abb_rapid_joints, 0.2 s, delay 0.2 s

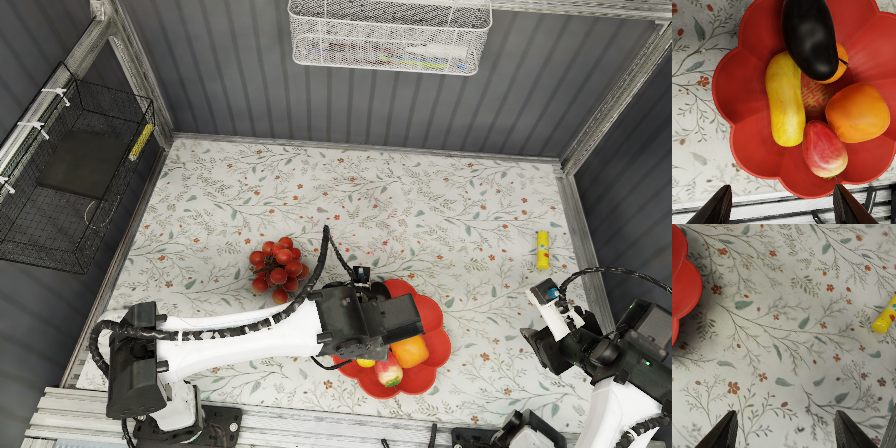R joints -37 46 45 -63 -32 -66, 195 -336 176, 61 20 -77, 53 -82 20, 58. L joints -71 95 83 -65 -14 -68, 149 -13 162, 28 -12 -95, -5 -99 11, 58. Camera -80 20 905, 53 3 -84, 8 -100 1
T_ROB_R: MoveAbsJ [-37.3,45.8,44.6,-62.7,-31.8,-65.8], vmax, fine, tool0;
T_ROB_R: g_MoveTo 58.1;
T_ROB_L: MoveAbsJ [-71.2,95.3,83.2,-65.5,-13.5,-67.8], vmax, fine, tool0;
T_ROB_L: g_MoveTo 57.9;

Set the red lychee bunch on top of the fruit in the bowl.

T_ROB_R: g_MoveTo 58.9;
T_ROB_L: MoveAbsJ [-45.5,88.8,80.7,-74.9,-3.3,-23.8], vmax, fine, tool0;
T_ROB_L: g_MoveTo 42.0;
